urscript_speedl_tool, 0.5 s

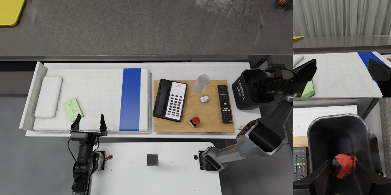R 525 759 320, 2 92 39, 100 -1 -4, 47. L -291 742 174, 3 -3 100, 100 4 -3, 99. Camera 933, -4 94 33, 100 4 0

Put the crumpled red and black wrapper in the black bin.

speedl(in_tool([-0.007, -0.002, 0.013, 0.01, 0.01, 0.00]), a=5) # right
rq_move(94) # right
speedl(in_tool([0.000, 0.000, 0.000, 0.00, 0.00, 0.00]), a=5) # left
rq_move(0) # left
